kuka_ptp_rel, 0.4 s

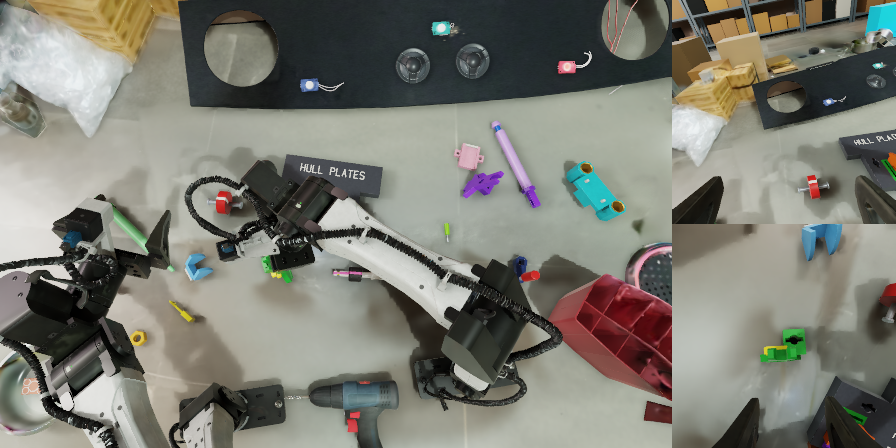R joints 45 109 95 -61 -14 -52, 268 97 150, 0 35 -94, 99 15 6, 47. L joints 34 57 42 -2 51 23, 324 288 296, 93 -31 -19, -34 -93 -16, 94. Camera 87 17 829, 30 -5 -95, -15 -99 0

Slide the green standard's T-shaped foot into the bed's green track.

R: PTP_REL {A1 0.13, A2 -0.08, A3 0.14, A4 -0.31, A5 0.32, A6 0.04}
R: GRIP(46.2)
